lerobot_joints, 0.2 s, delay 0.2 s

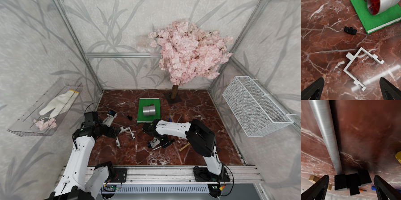R joints 59 123 85 -69 16 -53, 206 -51 26, 8 -38 -92, 92 39 -8, 72. L joints 14 58 44 -47 21 33, 251 302 153, 52 -25 -82, -43 -90 0, 96. Camera -54 58 797, 64 0 -77, -1 -100 0
{"right_j1.pos": 58.6, "right_j2.pos": 123.1, "right_j3.pos": 85.1, "right_j4.pos": -69.2, "right_j5.pos": 15.6, "right_j6.pos": -53.3, "right_grip.pos": 76, "left_j1.pos": 14.3, "left_j2.pos": 58.4, "left_j3.pos": 43.8, "left_j4.pos": -47.4, "left_j5.pos": 21.0, "left_j6.pos": 33.5, "left_grip.pos": 100}

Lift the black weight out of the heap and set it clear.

{"right_j1.pos": 58.2, "right_j2.pos": 123.0, "right_j3.pos": 84.2, "right_j4.pos": -67.8, "right_j5.pos": 15.5, "right_j6.pos": -53.4, "right_grip.pos": 76, "left_j1.pos": 14.3, "left_j2.pos": 58.4, "left_j3.pos": 43.8, "left_j4.pos": -47.4, "left_j5.pos": 21.0, "left_j6.pos": 33.5, "left_grip.pos": 100}
